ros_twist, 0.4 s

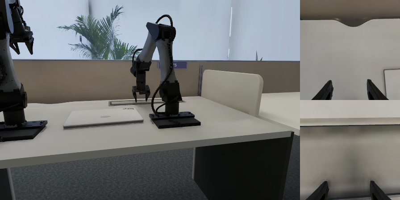R 361 -234 22, 36 -6 -93, -3 -100 6, 63. L 250 345 303, 49 -1 -87, -1 -100 0, 52. Camera -734 -39 252, 95 -22 -20, -22 -97 0

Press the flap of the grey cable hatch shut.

right_twist: {linear: {x: -0.003, y: -0.001, z: -0.045}, angular: {x: -0.01, y: 0.02, z: 0.00}}
right_gripper: {position: 0.063}
left_twist: {linear: {x: 0.000, y: 0.000, z: 0.000}, angular: {x: 0.00, y: 0.00, z: 0.00}}
left_gripper: {position: 0.052}
